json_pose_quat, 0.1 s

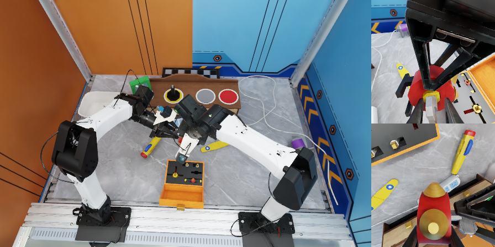R 265 -7 203, 34 28 -90, 27 89 37, 34. L 274 35 192, -27 -89 -36, -96 28 3, 27. Camera -134 -26 905, 54 4 -84, 4 -100 -2
{"right": {"position": [0.265, -0.007, 0.203], "rotation": [0.148, 0.167, 0.960, 0.169], "gripper": 0.034}, "left": {"position": [0.274, 0.035, 0.192], "rotation": [0.459, 0.503, -0.654, 0.328], "gripper": 0.027}}

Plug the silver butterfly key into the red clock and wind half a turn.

{"right": {"position": [0.261, -0.013, 0.200], "rotation": [0.143, 0.169, 0.963, 0.154], "gripper": 0.000}, "left": {"position": [0.276, 0.038, 0.192], "rotation": [0.453, 0.506, -0.655, 0.331], "gripper": 0.028}}
